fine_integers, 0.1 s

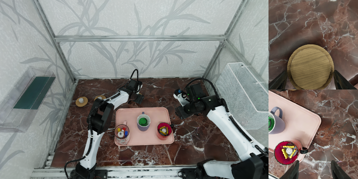R 290 -213 201, 39 16 -91, 46 -89 4, 54. L 510 33 45, 50 -28 -82, -49 -87 0, 84. Camera -116 57 889, 64 -1 -77, -1 -100 0
29043,-21289,20116,-29180,-7193,-6537,5376,50977,3288,4520,27662,-7294,8705,8353

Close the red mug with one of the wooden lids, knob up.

29038,-21291,20123,-29199,-7196,-6519,5268,51549,2889,4262,27526,-7291,8987,8428
